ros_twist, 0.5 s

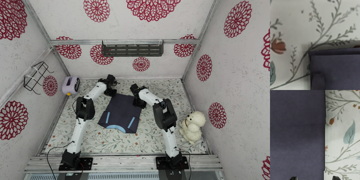R 392 -115 54, 15 -5 -99, -27 -96 1, 37. L 535 131 26, 26 -7 -96, -28 -96 -1, 11. Camera -130 -67 875, 65 -1 -76, -1 -100 0

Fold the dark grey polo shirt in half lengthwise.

right_twist: {linear: {x: 0.005, y: -0.002, z: -0.041}, angular: {x: 0.00, y: 0.00, z: 0.00}}
right_gripper: {position: 0.037}
left_twist: {linear: {x: 0.000, y: -0.001, z: 0.000}, angular: {x: 0.01, y: 0.00, z: 0.00}}
left_gripper: {position: 0.000}
